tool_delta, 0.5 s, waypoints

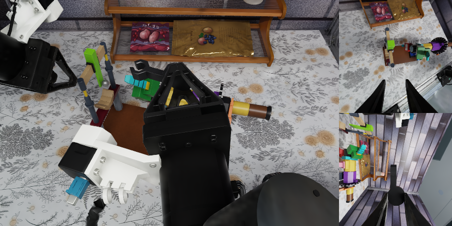R 14 213 190, -9 0 100, -16 -99 -2, 33. L -175 323 305, 39 83 41, 89 -23 -39, 43. Camera 590, 1 81 59, 100 -1 0

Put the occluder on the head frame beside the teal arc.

R602366557500496509467 L500500500500500500500
